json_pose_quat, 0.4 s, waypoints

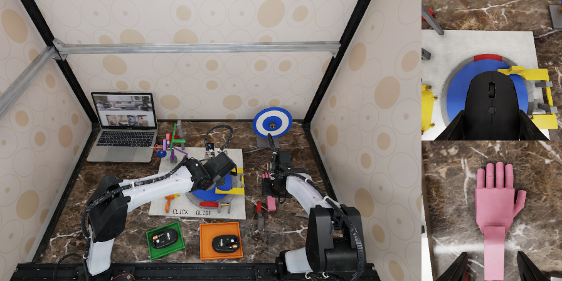R 289 -304 61, 29 -2 -96, -8 -100 0, 59. L 332 -58 133, 62 -8 -78, -7 -100 4, 61. Camera -135 -54 879, 65 0 -76, -1 -100 0
{"right": {"position": [0.289, -0.304, 0.061], "rotation": [0.003, 0.989, -0.038, 0.144], "gripper": 0.059}, "left": {"position": [0.332, -0.058, 0.133], "rotation": [0.031, 0.942, -0.028, 0.332], "gripper": 0.061}}

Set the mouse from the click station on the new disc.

{"right": {"position": [0.289, -0.304, 0.060], "gripper": 0.060}, "left": {"position": [0.336, -0.104, 0.118], "rotation": [0.021, 0.943, -0.016, 0.331], "gripper": 0.020}}
